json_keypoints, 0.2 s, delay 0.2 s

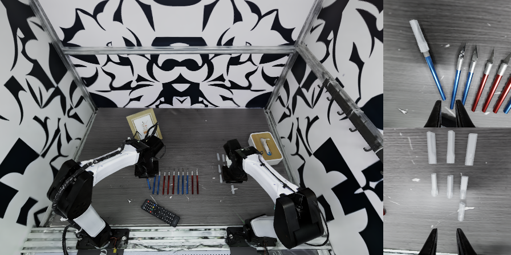R 213 -233 80, 4 6 -100, 1 -100 -6, 23. L 248 138 61, 3 1 -100, 10 -100 -1, 20. Camera -121 -45 885, 63 -2 -78, -2 -100 1
{"right": {"points": [208.3, -240.5, 199.5, 212.7, -212.1, 81.0, 213.2, -254.9, 78.5]}, "left": {"points": [245.1, 136.2, 181.2, 250.2, 117.7, 61.0, 246.3, 157.6, 61.4]}}

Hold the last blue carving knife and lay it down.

{"right": {"points": [233.3, -201.7, 217.1, 233.2, -158.1, 103.3, 232.9, -199.9, 95.2]}, "left": {"points": [242.4, 153.3, 177.4, 247.8, 134.1, 57.4, 236.2, 173.3, 57.5]}}
